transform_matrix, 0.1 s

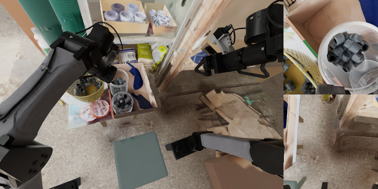R 272 -369 308, 47 -1 -88, 0 -100 1, 92. L 399 14 181, 30 -23 -93, -67 -75 -3, 29. Camera 79 27 623, 38 -27 -88, -31 -94 16
right matrix: 0.884 -0.004 0.467 0.272 -0.001 -1.000 -0.006 -0.369 0.467 0.005 -0.884 0.308; gripper: 0.092
left matrix: 0.683 -0.666 0.300 0.399 -0.627 -0.745 -0.227 0.014 0.375 -0.033 -0.926 0.181; gripper: 0.029

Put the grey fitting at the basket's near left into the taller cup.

right matrix: 0.884 -0.003 0.467 0.272 -0.001 -1.000 -0.006 -0.369 0.467 0.005 -0.884 0.308
left matrix: 0.592 -0.712 0.377 0.404 -0.627 -0.701 -0.339 -0.036 0.506 -0.036 -0.862 0.202; gripper: 0.000
